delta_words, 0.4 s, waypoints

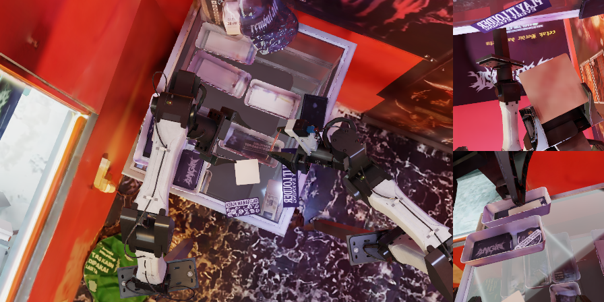R 120 1158 129, -89 36 27, 38 27 88, 65. L 27 1127 123, 79 57 -25, 38 -14 91, 83. Camera 1333, 0 100 9, 100 0 0

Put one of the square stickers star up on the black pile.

R right 47 down 6 away 50 tipnear 15 cw 20 tipright 12 close 3 L right 8 down 63 near 16 tipaway 18 cw 24 tipleft 18 open 1
